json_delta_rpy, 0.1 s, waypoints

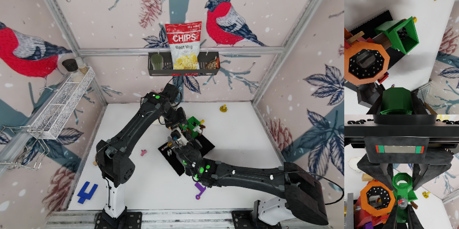R 317 -3 224, 98 5 -18, 14 -82 56, 16. L 370 7 226, 12 -55 -83, 14 -81 56, 34. Camera -51 62 798, 65 0 -76, -1 -100 -1

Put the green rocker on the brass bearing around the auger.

{"right": {"position": {"x": 0.1, "y": 0.9, "z": -1.4}, "rotation": {"roll": 0.2, "pitch": 0.2, "yaw": 0.3}, "grip": 0.00}, "left": {"position": {"x": -0.1, "y": -0.5, "z": -1.7}, "rotation": {"roll": -0.1, "pitch": 0.5, "yaw": 0.3}, "grip": 0.53}}
